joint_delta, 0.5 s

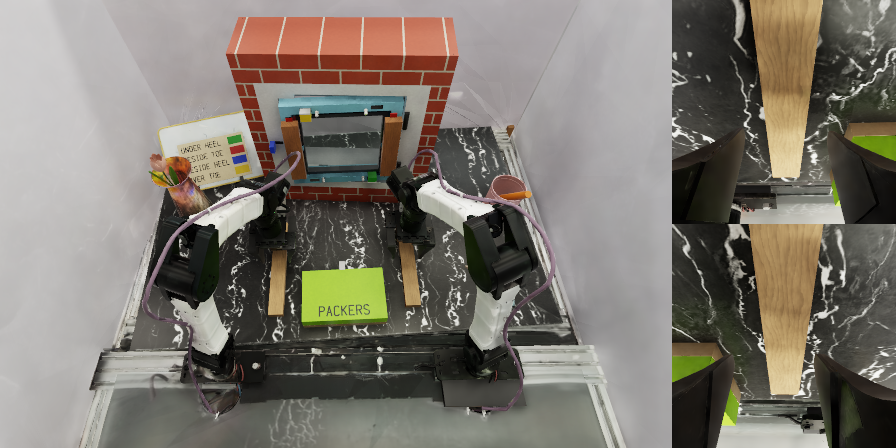R joints 23 108 76 -57 -1 24, 283 -162 54, 3 2 -100, 1 -100 -2, 66. L joints -20 104 72 -56 0 -22, 278 191 53, 3 -1 -100, 2 -100 1, 67. Camera -179 -1 964, 52 3 -85, -1 -100 -4

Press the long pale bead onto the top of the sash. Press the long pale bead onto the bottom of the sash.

R500498497495503501501 L499500498486500499499
